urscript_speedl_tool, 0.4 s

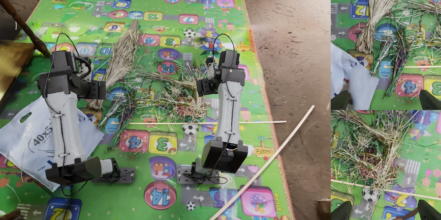R 192 652 452, -8 89 44, 98 -1 19, 89. L -288 596 397, 0 88 47, 100 1 -1, 92. Camera 915, 0 88 47, 100 0 0

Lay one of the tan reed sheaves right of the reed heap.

speedl(in_tool([0.060, 0.000, 0.125, 0.26, 0.00, -0.49]), a=5) # right
rq_move(43) # right
speedl(in_tool([0.000, 0.000, 0.000, 0.00, 0.00, 0.00]), a=5) # left
rq_move(0) # left
